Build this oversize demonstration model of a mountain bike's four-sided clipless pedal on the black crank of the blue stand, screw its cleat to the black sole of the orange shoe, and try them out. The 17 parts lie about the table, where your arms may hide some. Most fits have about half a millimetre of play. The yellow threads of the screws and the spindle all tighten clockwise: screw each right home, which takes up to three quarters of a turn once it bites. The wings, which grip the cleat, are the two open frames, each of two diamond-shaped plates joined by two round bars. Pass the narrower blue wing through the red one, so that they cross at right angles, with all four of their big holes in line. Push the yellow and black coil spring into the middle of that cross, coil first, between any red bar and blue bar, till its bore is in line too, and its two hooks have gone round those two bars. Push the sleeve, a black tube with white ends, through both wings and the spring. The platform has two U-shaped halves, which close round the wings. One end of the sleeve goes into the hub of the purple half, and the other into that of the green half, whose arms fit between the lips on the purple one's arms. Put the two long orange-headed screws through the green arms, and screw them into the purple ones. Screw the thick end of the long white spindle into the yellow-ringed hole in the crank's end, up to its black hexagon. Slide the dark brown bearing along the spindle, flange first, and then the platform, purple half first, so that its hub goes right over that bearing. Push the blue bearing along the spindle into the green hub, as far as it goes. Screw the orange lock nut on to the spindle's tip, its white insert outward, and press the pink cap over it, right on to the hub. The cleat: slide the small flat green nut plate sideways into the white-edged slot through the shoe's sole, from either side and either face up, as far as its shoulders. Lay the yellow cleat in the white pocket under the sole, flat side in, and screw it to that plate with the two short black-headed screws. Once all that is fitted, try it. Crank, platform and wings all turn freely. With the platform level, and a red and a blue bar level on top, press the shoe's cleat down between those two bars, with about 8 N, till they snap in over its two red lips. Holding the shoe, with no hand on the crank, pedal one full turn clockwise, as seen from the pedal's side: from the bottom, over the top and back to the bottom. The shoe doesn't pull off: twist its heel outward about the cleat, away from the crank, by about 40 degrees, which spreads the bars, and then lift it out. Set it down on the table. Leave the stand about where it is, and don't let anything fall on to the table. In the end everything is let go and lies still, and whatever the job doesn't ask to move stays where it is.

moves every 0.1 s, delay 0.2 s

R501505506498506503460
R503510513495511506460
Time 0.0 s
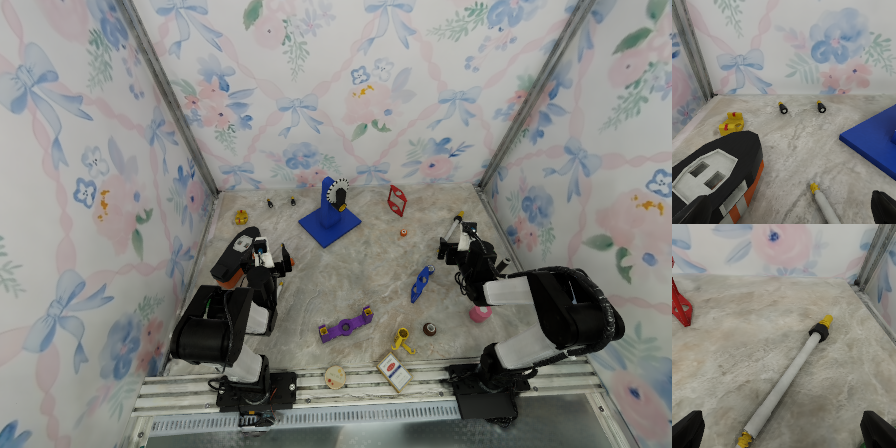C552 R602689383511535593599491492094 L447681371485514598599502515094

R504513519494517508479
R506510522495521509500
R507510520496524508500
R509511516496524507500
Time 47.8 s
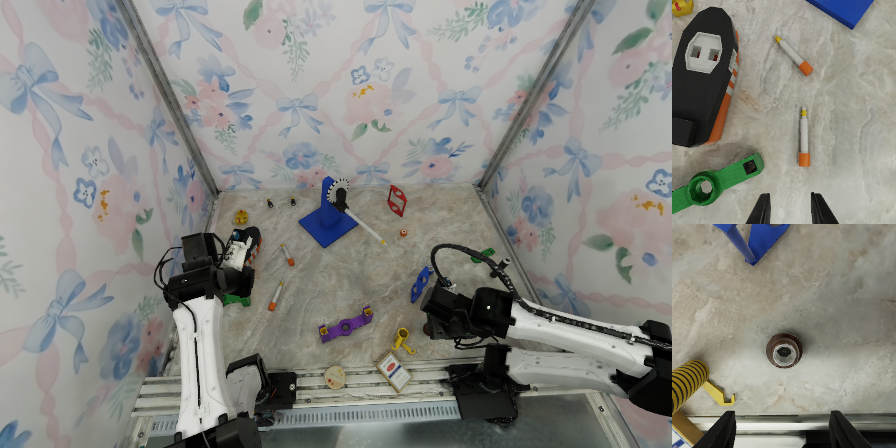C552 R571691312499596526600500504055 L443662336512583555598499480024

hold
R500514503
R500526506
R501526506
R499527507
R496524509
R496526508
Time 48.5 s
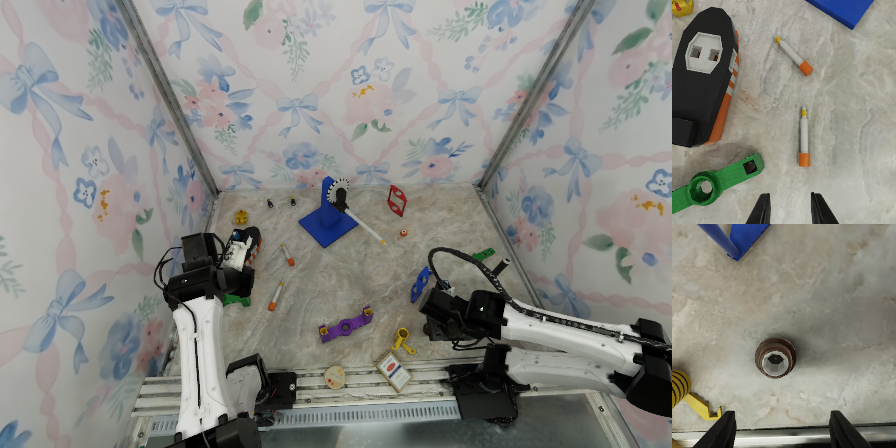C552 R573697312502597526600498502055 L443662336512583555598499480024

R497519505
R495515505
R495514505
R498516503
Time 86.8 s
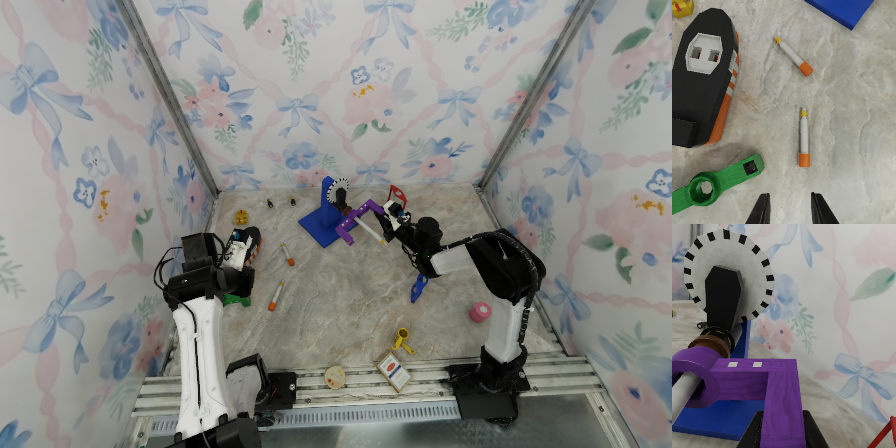C552 R535671401437499578575472560020 L443662336512583555598499480024

R498501498
R498500499
R499500499
hold
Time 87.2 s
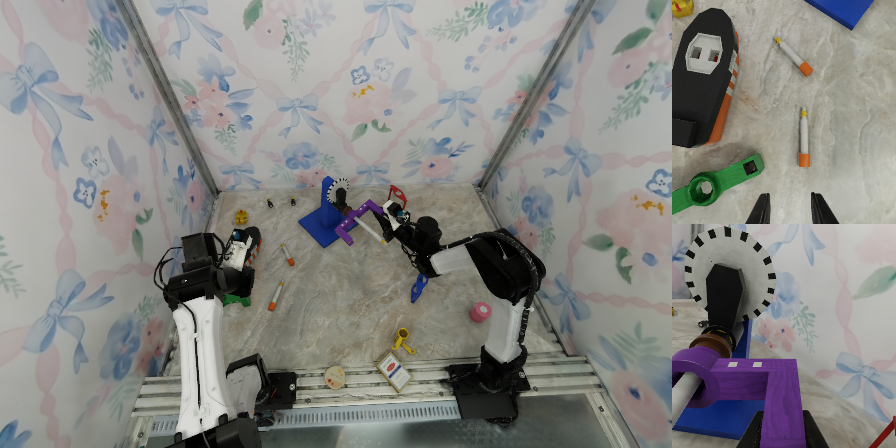C552 R535671401437500578575473561020 L443662336512583555598499480024

R499500500
R498500502
R497499503
R496500504
R496500504
R496501504500499500490
R497501504
R497501504
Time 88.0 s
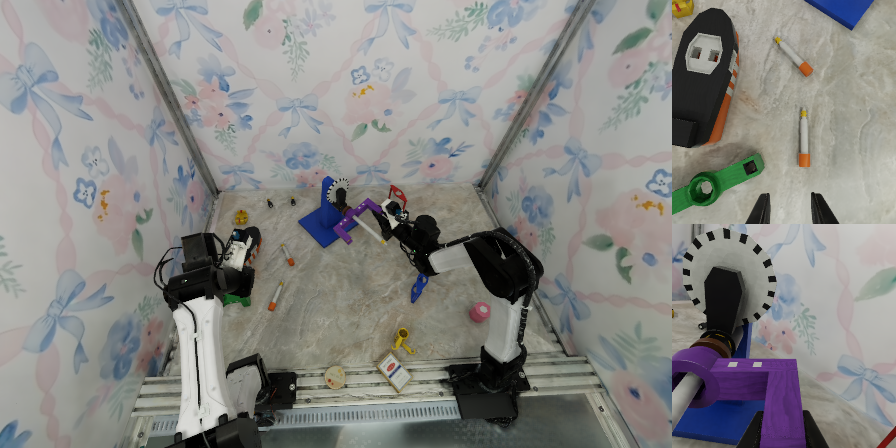C552 R534671402437500577574473561020 L443662336512583555598499480024

R497501503
R497501503
R497501502
R498501501
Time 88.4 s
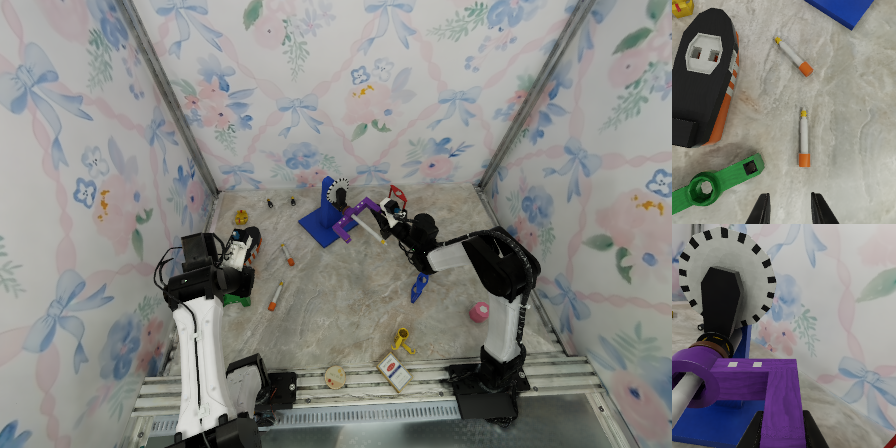C552 R533671404436500577574473561020 L443662336512583555598499480024

hold
hold
hold
hold
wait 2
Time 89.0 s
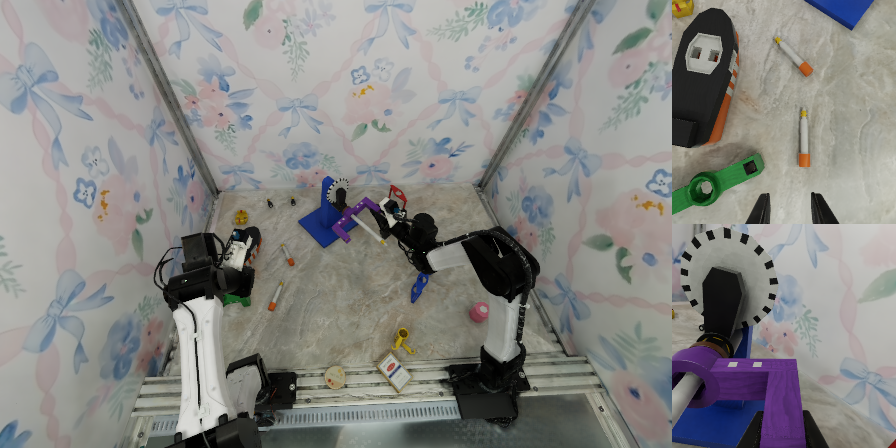C552 R532671404436500577574473562020 L443662336512583555598499480024

hold
R500500501500500500519
R500501501500500500519
R500501501500500500516
R503504499
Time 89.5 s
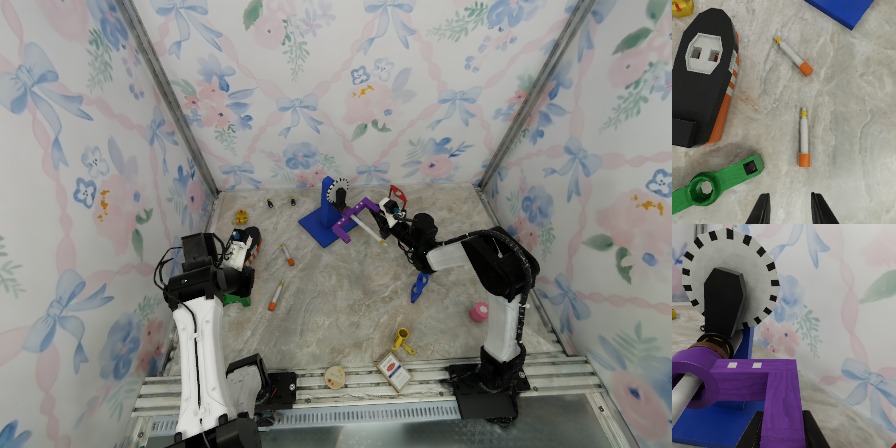C552 R532671404435499576573473562029 L443662336512583555598499480024

R504505499
R504505499
R509505494
R515506489
R519504480499500498500
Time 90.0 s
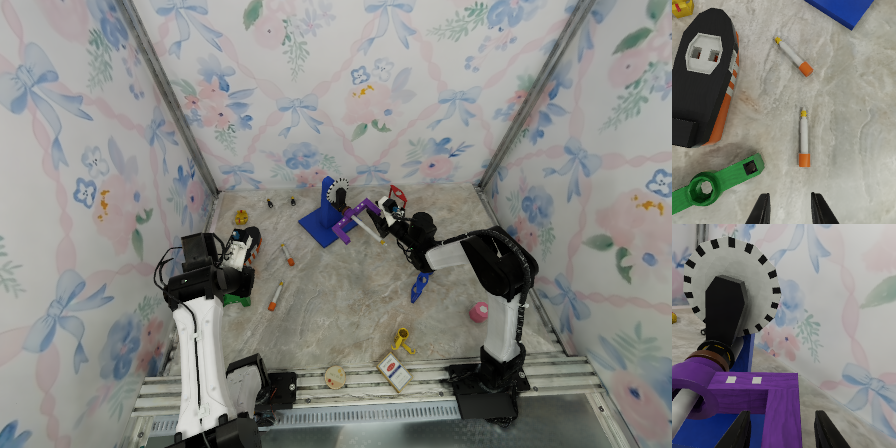C552 R531670404435499576573473562038 L443662336512583555598499480024

R524493476
R526485471503498493500
R526481467503496488500
R522487468500493481522
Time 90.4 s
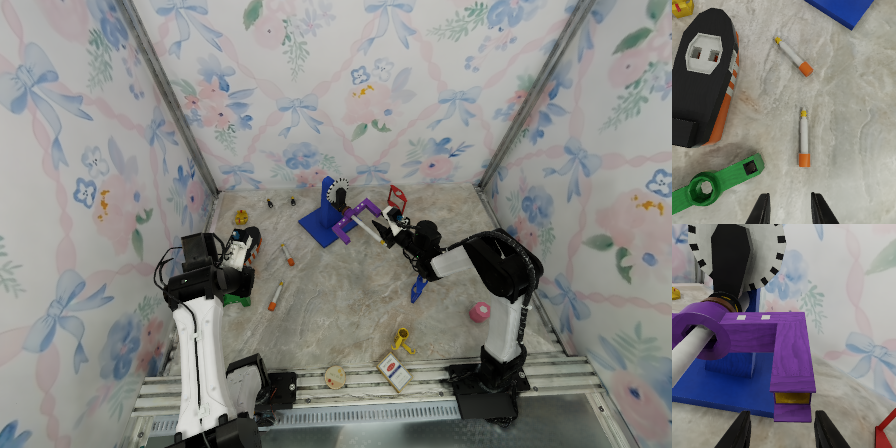C552 R537678398436507577573475563038 L443662336512583555598499480024

R518499470496492477522
R515513467492490475513
R515525462489488473500
R516529455487486474500
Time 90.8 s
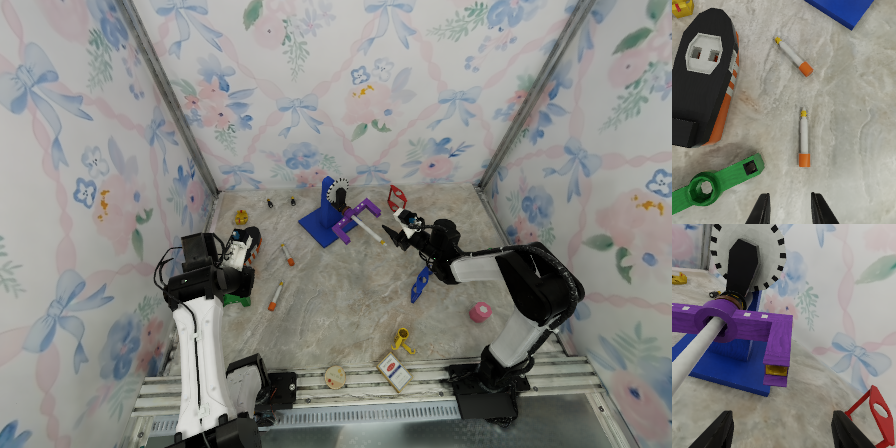C552 R545671391436514575567463564059 L443662336512583555598499480024

R517528451487485475500
R512522458489487481500
R511522455489487484500
R511522452489486485500
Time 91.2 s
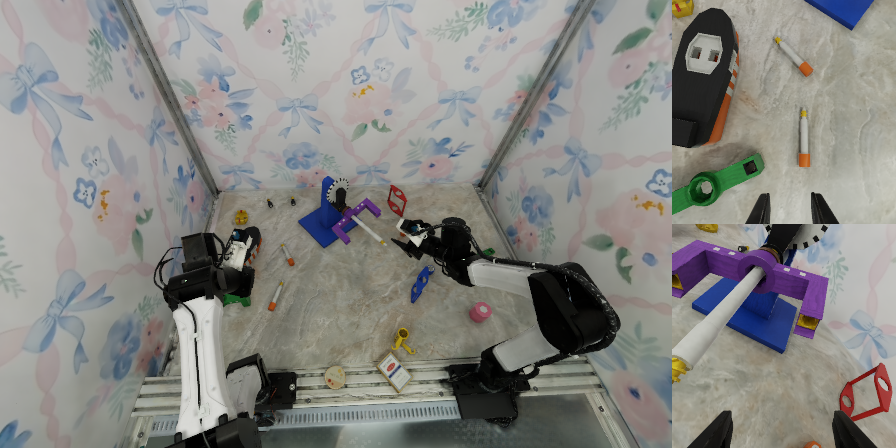C552 R551675381435535567551455573059 L443662336512583555598499480024

R513519451490486486500
R512515448490485488500
R511515446490485489500
R511517441488484489500
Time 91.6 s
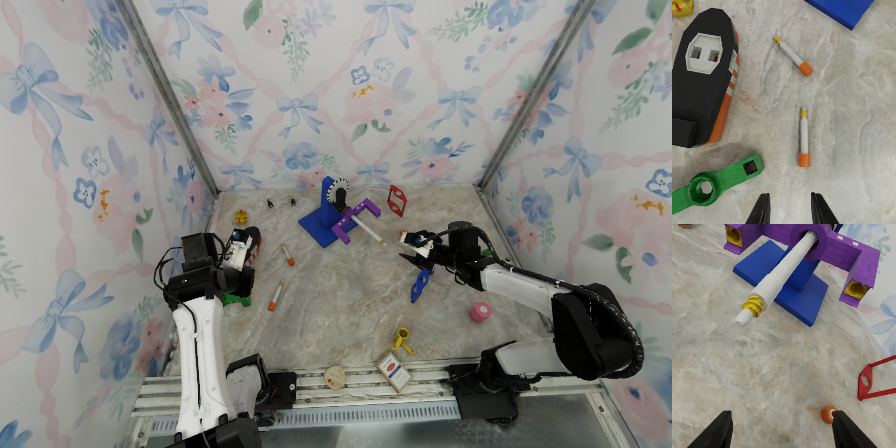C552 R555679370435550558537454581059 L443662336512583555598499480024

R507514453490487492500
R505515453489486493500
R504517449488484493500
R504515448488484494500
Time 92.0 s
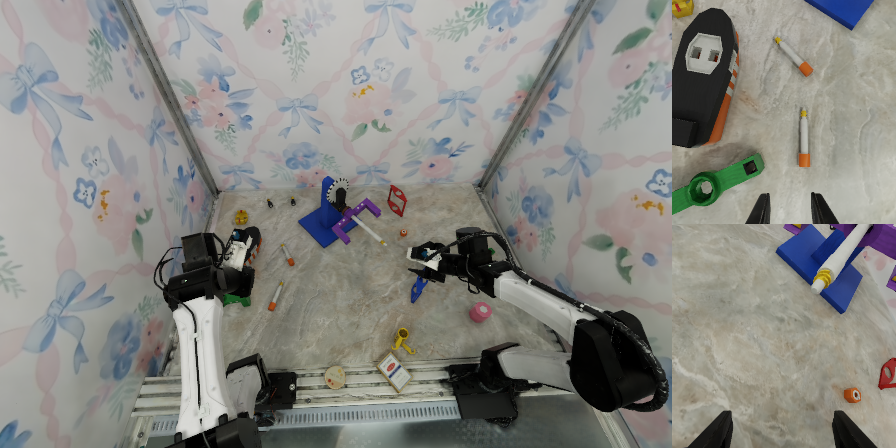C552 R559681359436560548524456587059 L443662336512583555598499480024

R500514446487480494500
R497515445486477495500
R495514445484475495500
R493509448484474497500
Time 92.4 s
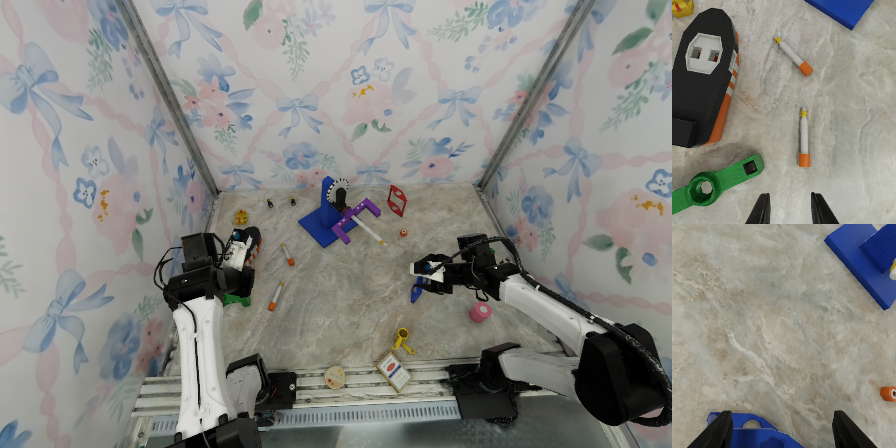C552 R561686347436569533509464593059 L443662336512583555598499480024

R492504450484473498500
R491501449483472500500
R492496449483474502500
R493492452484477504500
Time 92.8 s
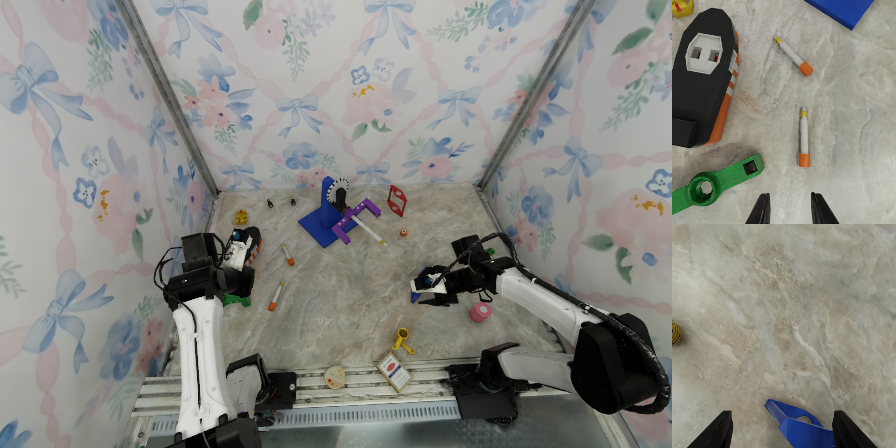C552 R561690336437577509486477596059 L443662336512583555598499480024

R494490457486480505500
R495490466489486505500
R495489470490488505500
R495487473490489505500
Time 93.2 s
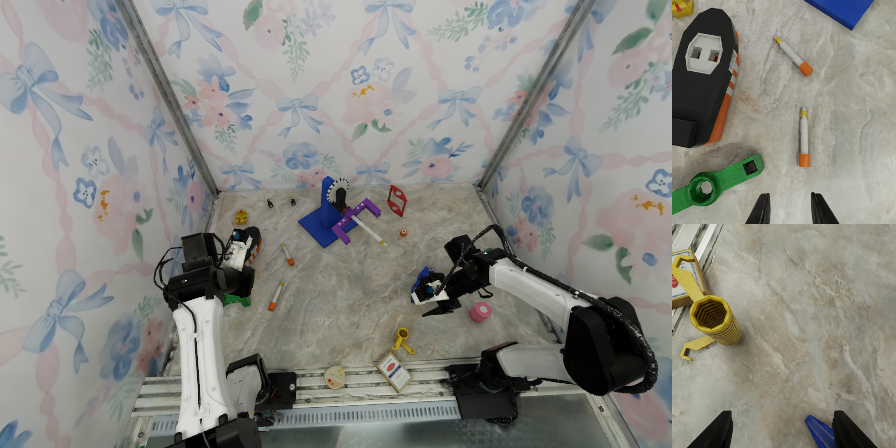C552 R560691327439578488467488594059 L443662336512583555598499480024

R495486474490490505500
R495486475490491505500
R496487474490492506500
R496487475490492506500
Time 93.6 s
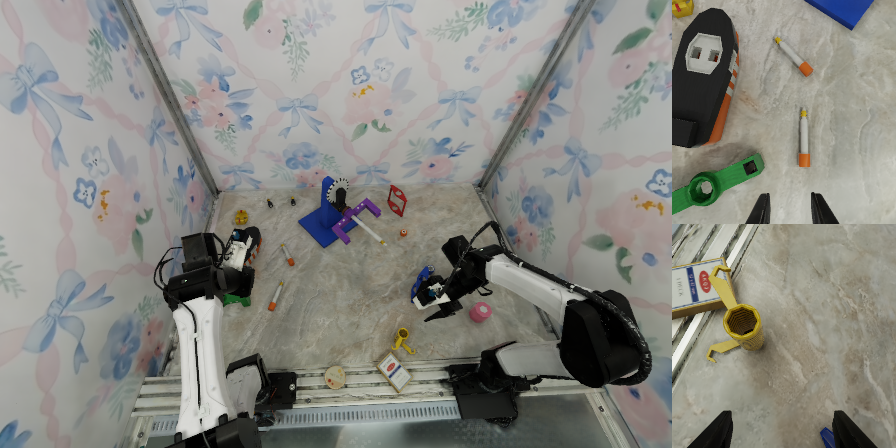C552 R560690323440577480459492591059 L443662336512583555598499480024

R496487476490492505500
R496487480491494505500
R496487482492496505500
R497488484493498505500
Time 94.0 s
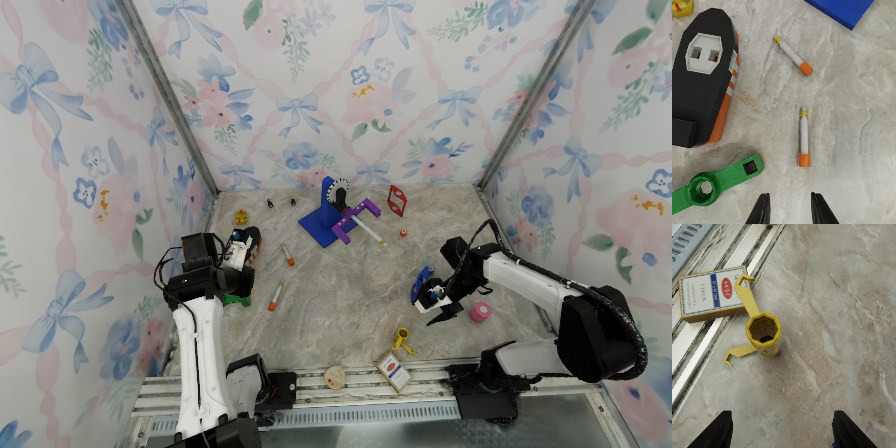C552 R560689320441576473454496589059 L443662336512583555598499480024

R497488485493498504500
R497489486494498504500
R497489487494499504500
R497491488494499504500
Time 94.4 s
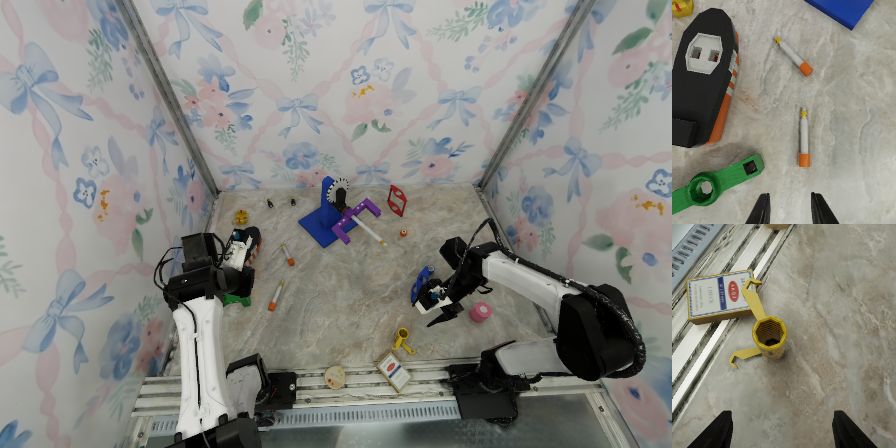C552 R560689319441575471452497588059 L443662336512583555598499480024

R498493490496499503500
R499495493497499501500
R500497497
R500498499
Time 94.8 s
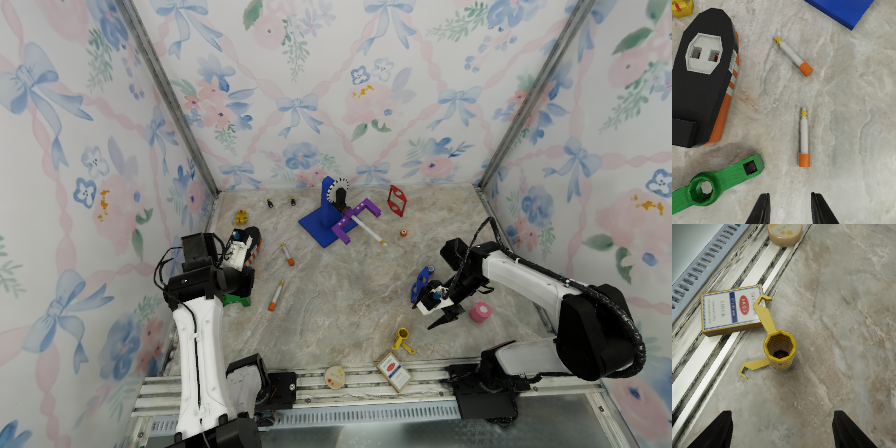C552 R559687317439571467452499588059 L443662336512583555598499480024

hold
hold
hold
R492510496
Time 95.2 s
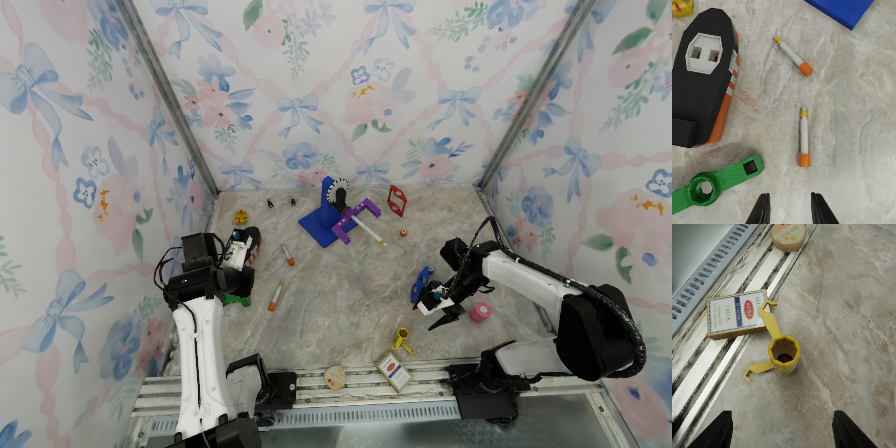C552 R559686316439571465451500587059 L443662336512583555598499480024

R483518492
R484519493
R484520496500503501500
R484518501501505502500
R484519499501504502500
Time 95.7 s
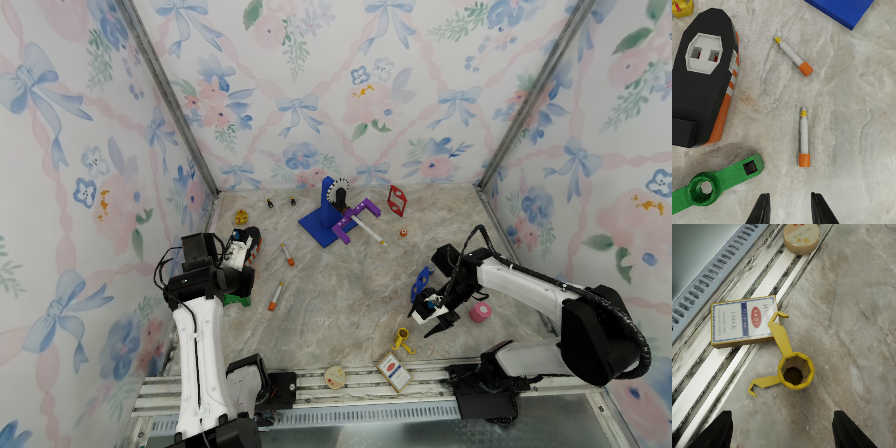C552 R555689312441571463448501585059 L443662336512583555598499480024

R488513501501503501500
R489511504501504501500
R490511503501504501500
R491513500500503501500
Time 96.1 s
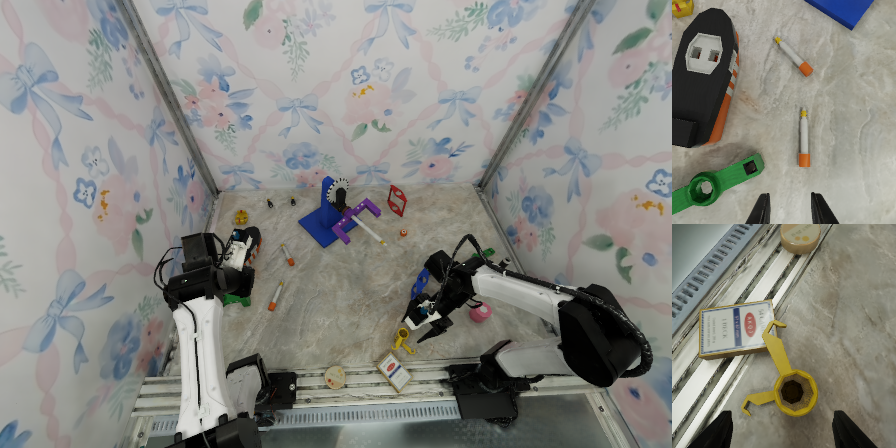C552 R552694310440571464449500586059 L443662336512583555598499480024

R493511500
R494510502
R494511501
R494513499
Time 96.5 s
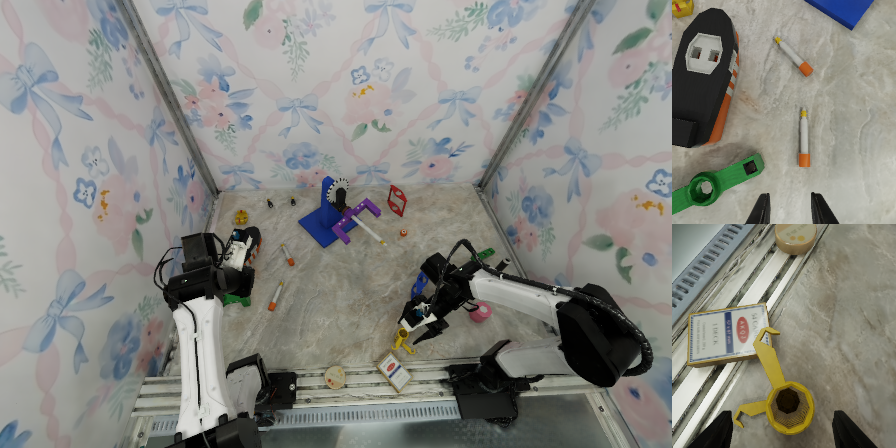C552 R549696310439571465449499586059 L443662336512583555598499480024

R494512499
R496510500
R497508502
R499508501
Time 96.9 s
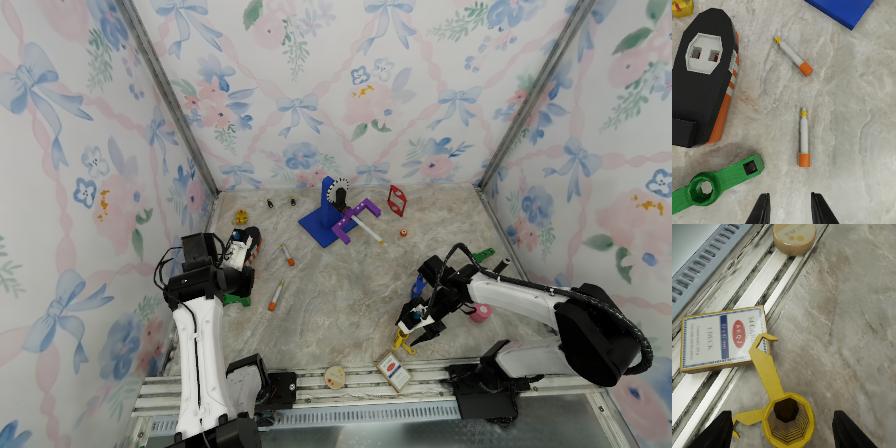C552 R548697309439571465449499586059 L443662336512583555598499480024

R499508501
R500508500
R500507500
R500506499
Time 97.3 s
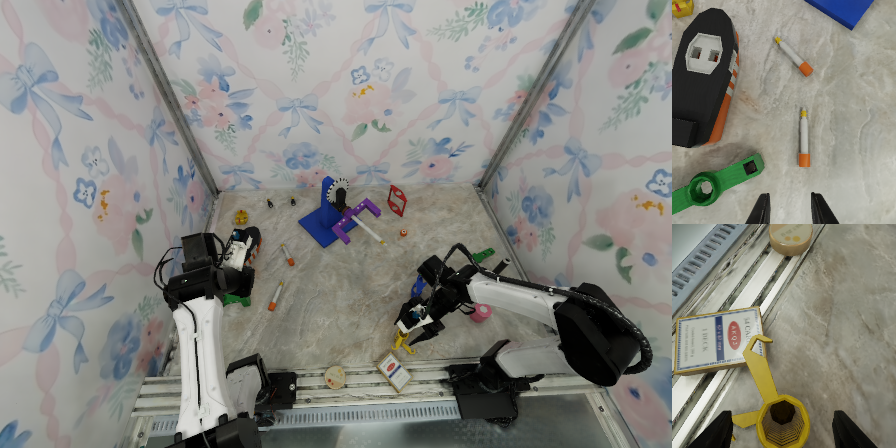C552 R547698310438571466450498587059 L443662336512583555598499480024

R499503501
hold
hold
hold
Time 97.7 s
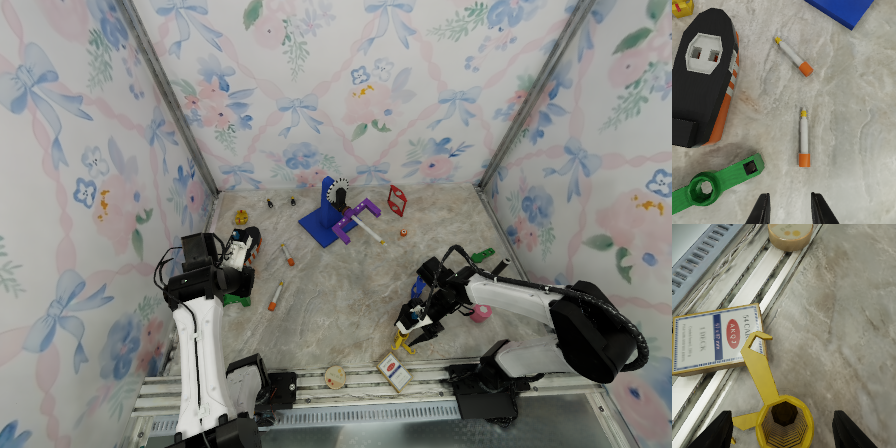C552 R547699310438571466451499587060 L443662336512583555598499480024

hold
hold
R501500499500500499460
R501500499500500499460
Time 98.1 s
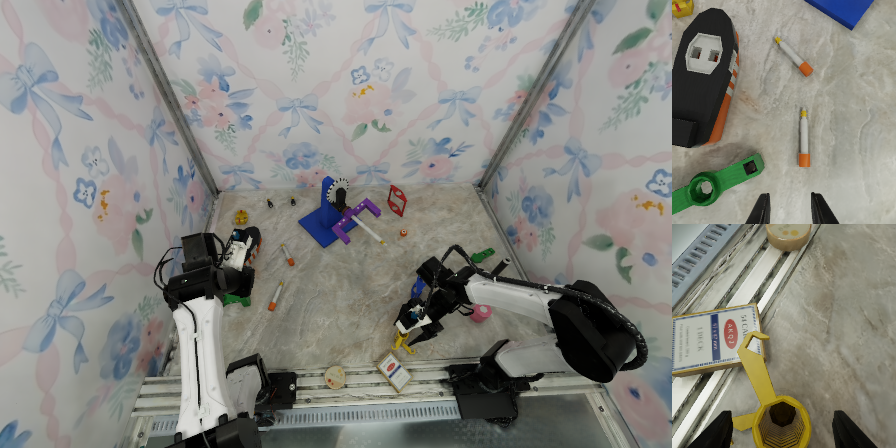C552 R547699310438571466451499587060 L443662336512583555598499480024

R501500499500500499460
R501500500500500499471
R501500500500500499471
R501500500500500499471
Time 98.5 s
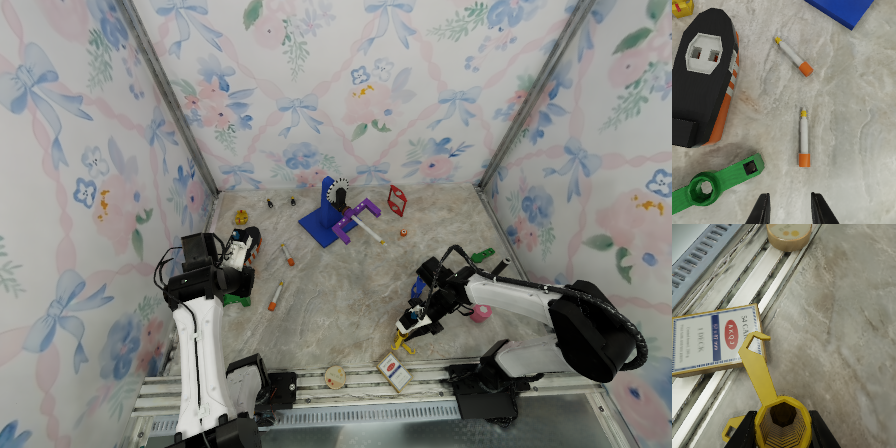C552 R547699310438571466451499587030 L443662336512583555598499480024

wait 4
R499485502 L512508495495500500522
R497471505501502499490 L524516490491501500522
R494458508502503499490 L533523485487500500512
R495466507502503499490 L521520485488497500500
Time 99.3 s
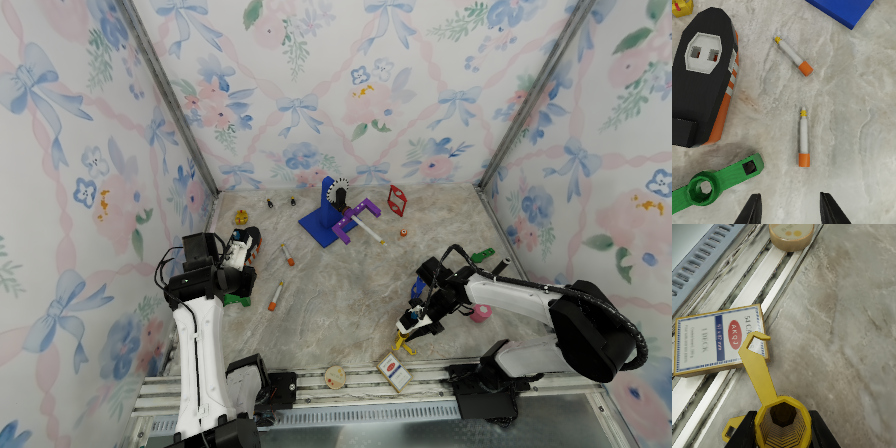C552 R547698309439571465451501587030 L445663336513583554598499478039

R494469507500505497490 L515521482488494503500
R493470508498507496490 L515522478488493505500
R489462513500509496490 L523527473486495507500
R491470512501507498490 L513521479489494506500
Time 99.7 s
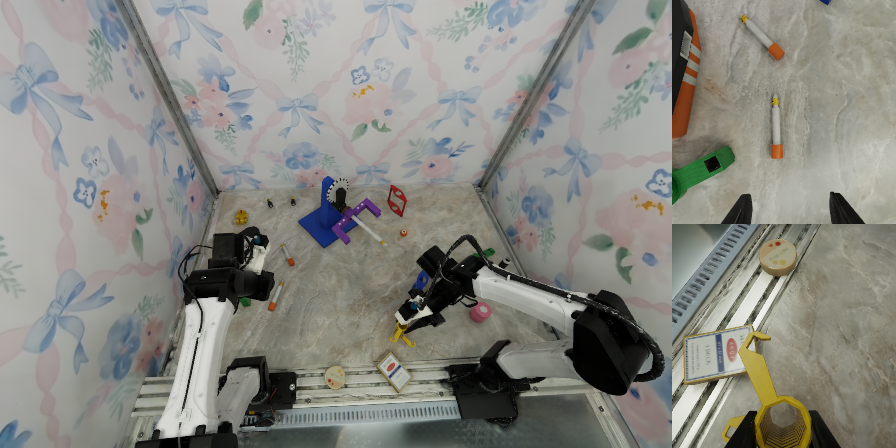C552 R545687312438572468453500588030 L455668333515588545597497475045

R491469511501509497490 L507520478493492509500
R490468510500510497490 L505521475495491513500
R486459513502512497490 L512525468495494515500
R489468512502510499490 L502517477497492512500
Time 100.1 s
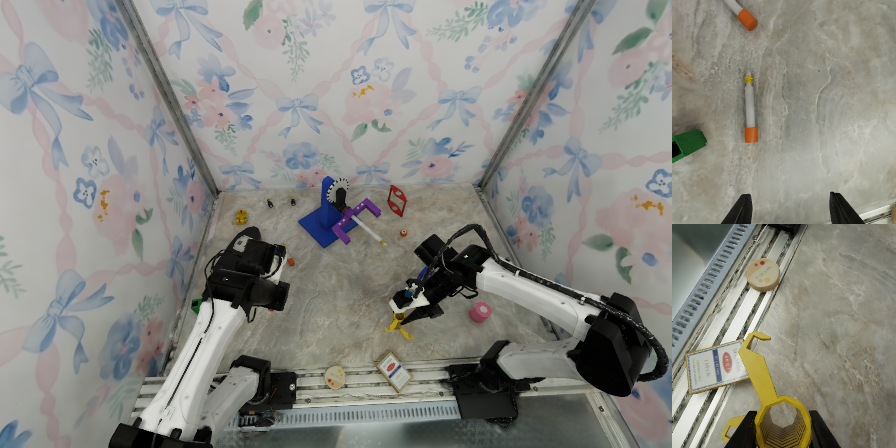C552 R541677314439574471459502591030 L463674326511593536596499473045

R484473515502514500490 L497514480504491514500
R479476517501519500490 L496513479509492516500
R478478517502517501490 L497512481509495514500
R472491523503518504490 L492507488513493511500
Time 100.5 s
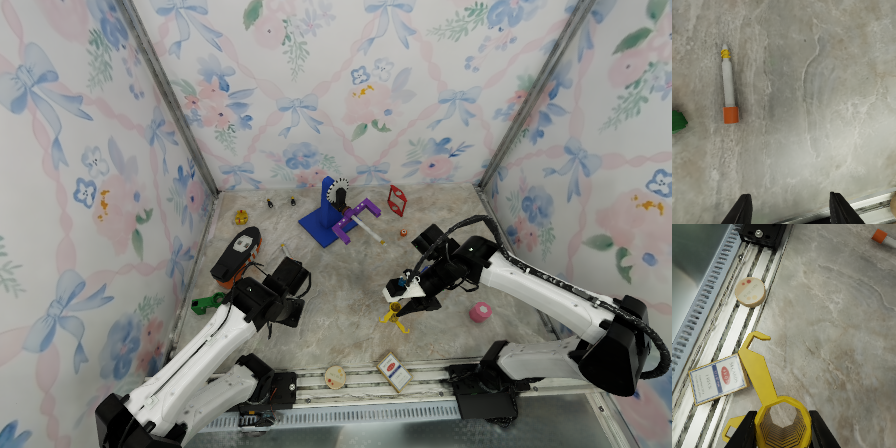C552 R537669316439576477468504595030 L470679318502594534595509470045

R469507527503520506490 L489502495517492508500
R468515526503519507490 L493501495517496508500
R465522525502521509490 L494498497519497505500
R461522527502523512490 L496496499522498502500
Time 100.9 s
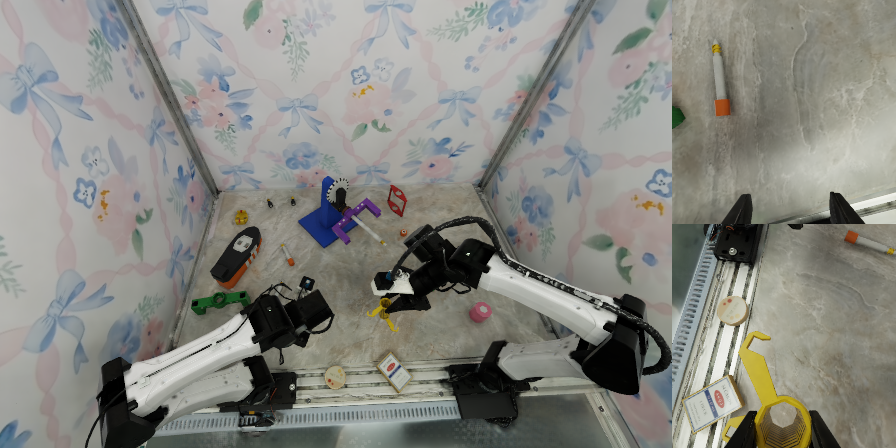C552 R531668318437576485483505598030 L473682312496590543592520467045

R466513525503519512490 L494495501519499501500
R474500524505514511490 L496493503520500499500
R481488523506509510490 L498490504522501496500
R486487518507506509490 L504489501523505493500
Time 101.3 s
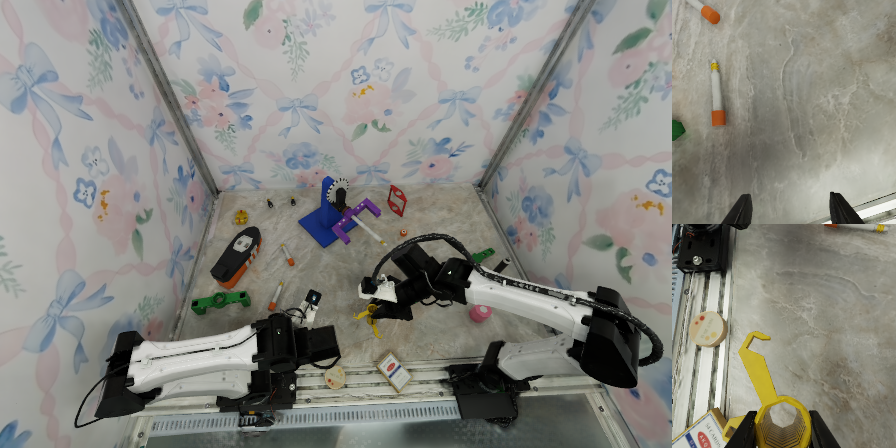C552 R524679319434575493499509600030 L476682309498583556591524466045

R490490514506504507490 L505487501523506491500
R491492512506503506490 L506485502522506488500
R492493510505502505490 L508484501521507486500
R493493509505501504490 L509483500520508484500
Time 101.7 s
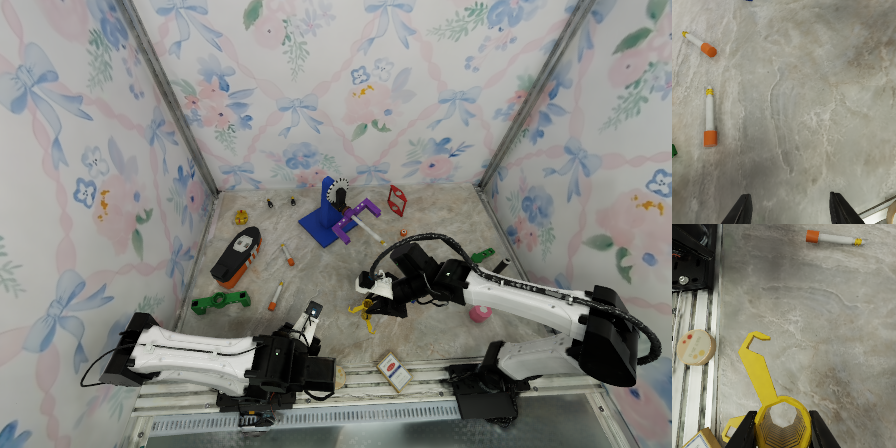C552 R522678322431572497504508600030 L480680306512573568589522461045

R495494506504500503490 L510482499518508484500
R497496504503500502490 L511481497517509482500
R498498502 L512481496515510481500
L515483492514511480500
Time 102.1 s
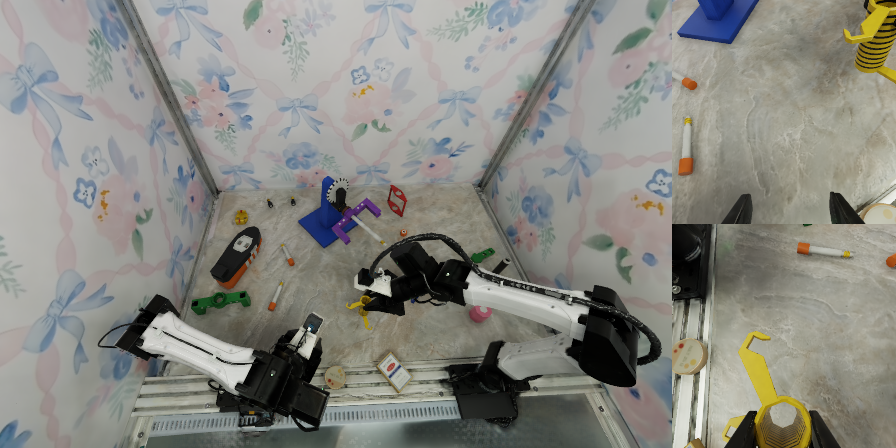C552 R520676324428570501506505600030 L485678302531560574587513452045

L518484490512511480500
L527493493510506483500
L534502498509500486500
L538507501508496489500
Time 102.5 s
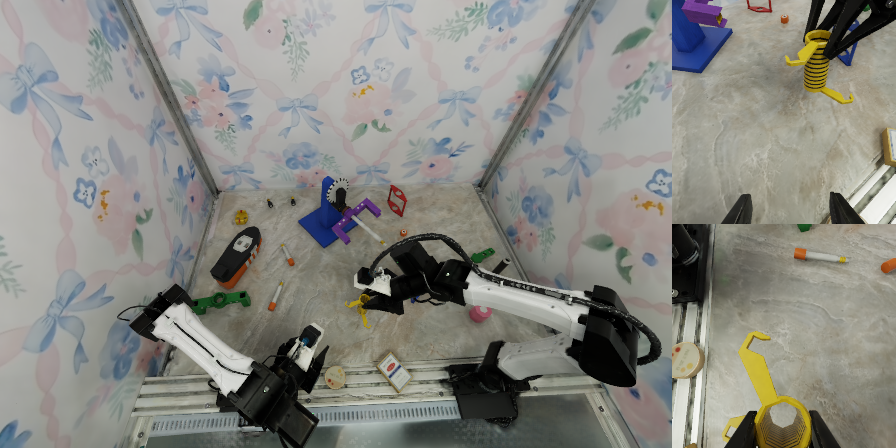C552 R519676324427569502506504600030 L491676298551548572581502442045

L542504508510494491500
L543499516511493491500
L540494521511493491500
L531490515510496492500
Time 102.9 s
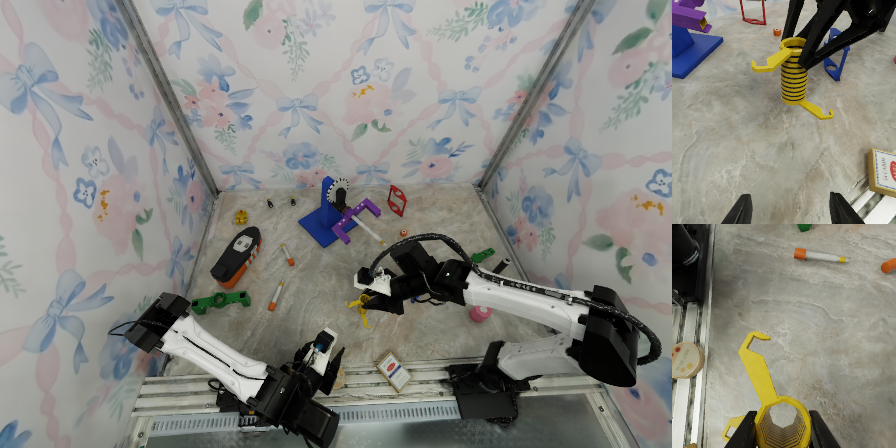C552 R519676324427569502506504600030 L501681299550541577584498446045

L525488515509498494500
L517490517508498496500
L512492519507497497500
L511495515505499498500
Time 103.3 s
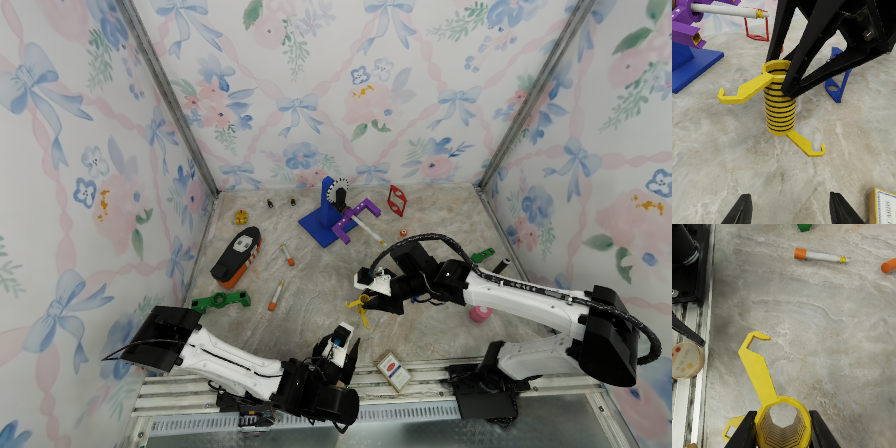C552 R519676324427569502506504600030 L510681305548533581587497451045

L510497511504500499500
L508498510503500499500
L507499508503500500500
L505500508
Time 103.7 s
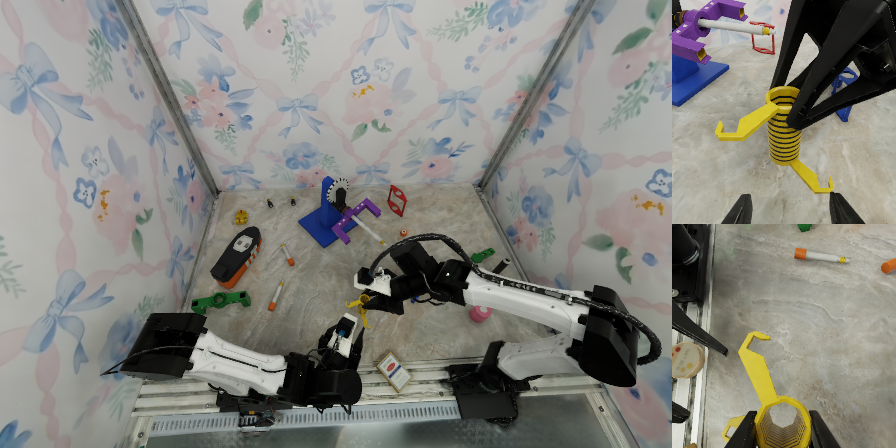C552 R519676324427569502506504600030 L513680310546529584588496453045

L504501508
L503502508503499501500
L502502506
L501502503
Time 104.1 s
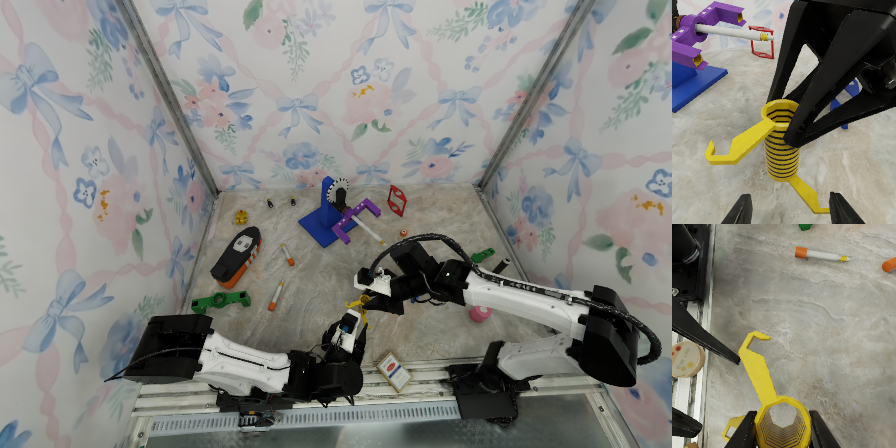C552 R520676324428569501506504600030 L515680313546528584588496453045

L499501502
L497501502
L497503502
L496503502
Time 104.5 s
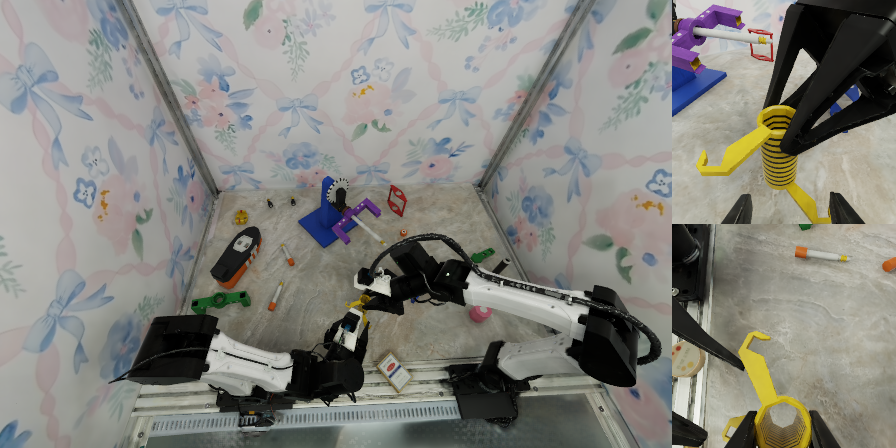C552 R520676324428569501506504600030 L516680313546527584588496453045

L497502502
L498501501
hold
hold
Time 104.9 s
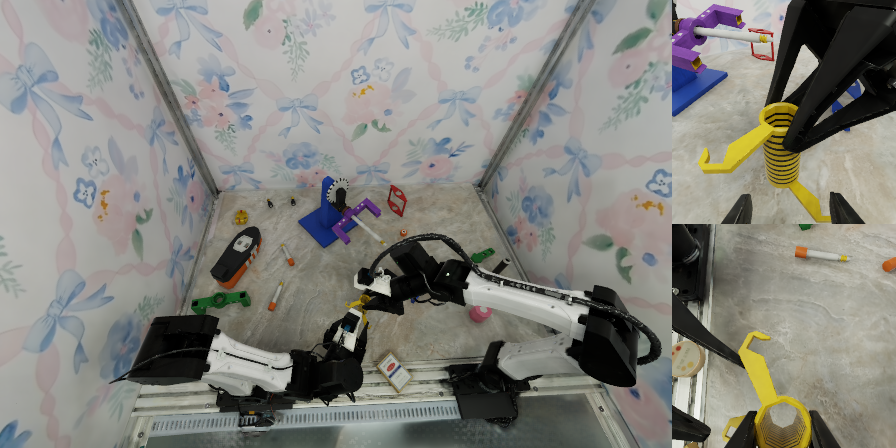C552 R520676324428569501506504600030 L515680314546527585588497453045

hold
hold
L501502507
L503504514500499499500
L506505516
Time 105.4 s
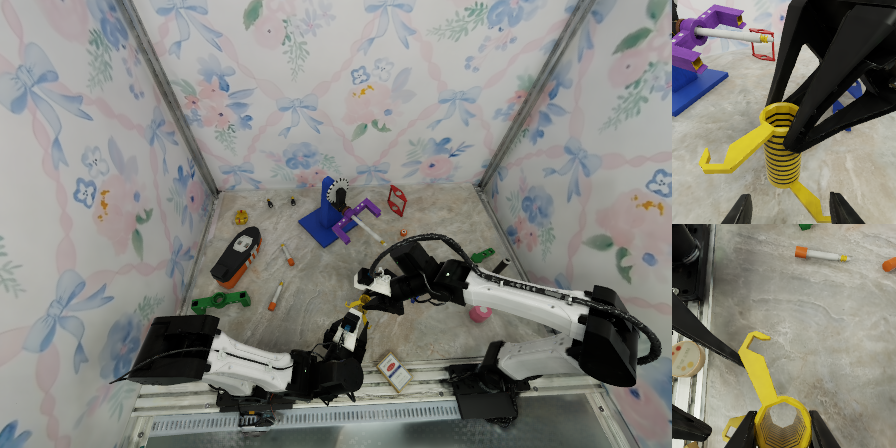C552 R520676324428569501506504600030 L515680314546527585588498453045

L511502513500502498500
L512498505499504497500
L513498504499505496500
L512499504499504497500
